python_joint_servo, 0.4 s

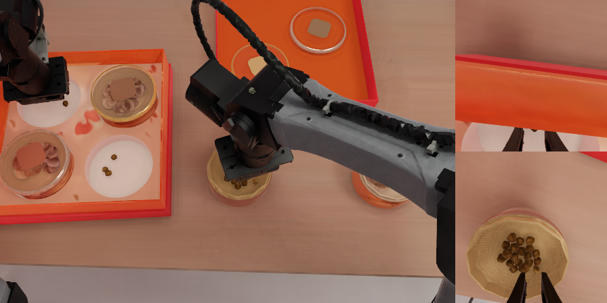R joints 49 110 83 -60 3 31, 250 -36 68, 9 1 -100, 30 -95 2, 18. L joints 0 110 77 -44 -2 -9, 400 318 40, 21 5 -98, 17 -99 -1, 24. Camera -4 0 725, 39 0 -92, 0 -100 0
right.servo_j([0.854, 1.912, 1.455, -1.050, 0.059, 0.546])
right.gripper.move(0.018)
left.servo_j([0.007, 1.927, 1.340, -0.776, -0.043, -0.159])
left.gripper.move(0.024)

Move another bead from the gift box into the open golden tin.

right.servo_j([0.621, 1.620, 1.316, -1.161, 0.052, 0.331])
left.servo_j([0.007, 1.930, 1.336, -0.773, -0.043, -0.159])
left.gripper.move(0.025)
